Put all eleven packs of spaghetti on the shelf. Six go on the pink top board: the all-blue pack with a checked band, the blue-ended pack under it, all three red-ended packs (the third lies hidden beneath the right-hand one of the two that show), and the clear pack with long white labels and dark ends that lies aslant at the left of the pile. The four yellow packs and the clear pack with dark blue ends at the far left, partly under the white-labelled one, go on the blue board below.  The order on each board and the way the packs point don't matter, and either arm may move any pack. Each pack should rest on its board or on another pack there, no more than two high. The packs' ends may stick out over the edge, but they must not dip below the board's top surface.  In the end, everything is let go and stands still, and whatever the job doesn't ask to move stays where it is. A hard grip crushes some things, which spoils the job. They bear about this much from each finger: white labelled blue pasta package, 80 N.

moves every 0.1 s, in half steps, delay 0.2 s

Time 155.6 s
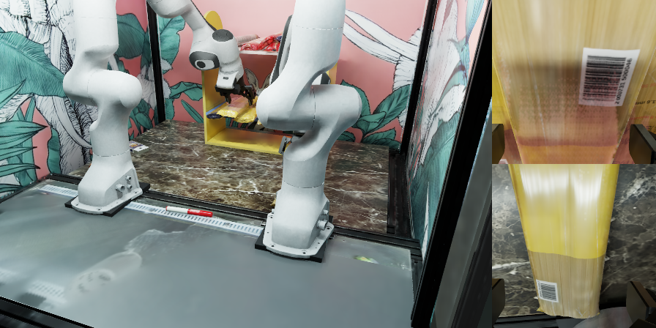C524 R542629528482586453590495456085e542479486 L494600633517585550406499534085e410483546

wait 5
R501516502 L495492485
R501532504500498500500 L490484472
R504552505500496500500 L480468454496500501500
R500558506502496499500 L476460445492500503500
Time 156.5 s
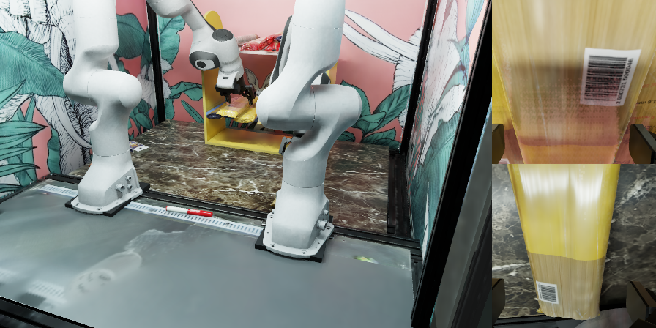C524 R542630528482586453590495457085e542480489 L494599632518585550406500534085e410483545

R498552505 L473458442491500503500
R496544501 L475462441491498503500
R498532501 L474470439491498505500
R499528503 L474476437489500506500
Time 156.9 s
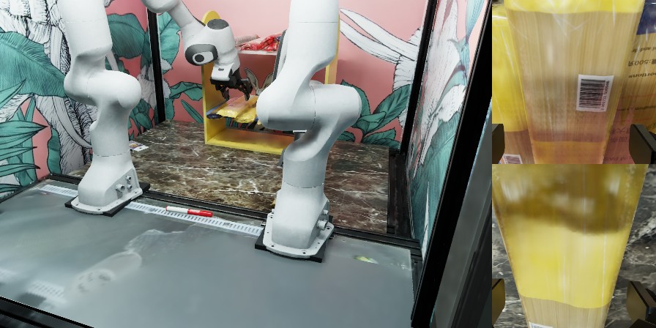C524 R542640528483586453591495458085e540483501 L490592623517587547406500534085e405480533

R499514503 L467480437489500504500
R499504503 L460482442489500504500
R501498502500500500494 L447488453491500503500
R501498502500500500494 L442496457491500503500
